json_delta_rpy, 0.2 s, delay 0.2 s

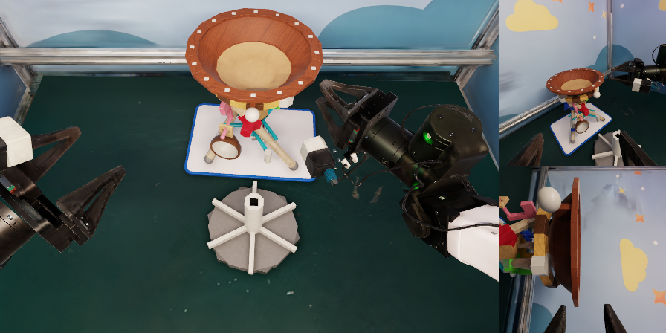R 400 -116 292, 75 66 4, -5 -1 100, 33. L 236 182 367, 77 -64 -1, -63 -77 -10, 75. Camera 4 10 703, 54 -1 -84, -1 -100 1

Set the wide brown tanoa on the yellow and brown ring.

{"right": {"position": {"x": -1.2, "y": -1.1, "z": 0.7}, "rotation": {"roll": 0.1, "pitch": -0.1, "yaw": -0.2}, "grip": 0.36}}
